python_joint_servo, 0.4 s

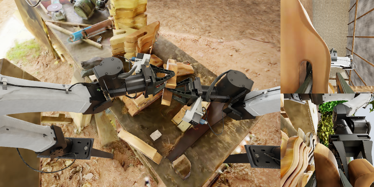R joints 55 107 38 72 -32 -88, 184 14 164, 3 100 3, 1 -3 100, 33. L joints -56 87 36 49 19 -90, 202 22 217, 26 -96 -3, 1 -3 100, 38. Camera -41 99 556, 47 4 -88, 4 -100 -2
right.servo_j([0.968, 1.870, 0.661, 1.249, -0.566, -1.539])
right.gripper.move(0.033)
left.servo_j([-0.970, 1.515, 0.622, 0.862, 0.337, -1.565])
left.gripper.move(0.038)

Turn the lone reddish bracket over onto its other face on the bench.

right.servo_j([0.972, 1.838, 0.659, 1.208, -0.553, -1.544])
right.gripper.move(0.000)
left.servo_j([-0.825, 1.132, 0.422, 0.624, 0.476, -1.515])
left.gripper.move(0.037)
